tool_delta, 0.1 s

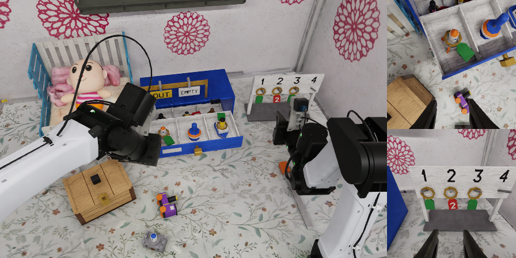R 265 631 602, -5 10 99, 100 -1 5, 33. L -110 586 431, 18 88 44, 97 -9 -20, 43. Camera 745, 0 76 66, 100 0 0

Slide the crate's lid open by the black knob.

R500500500500500500501 L476459483519501474501
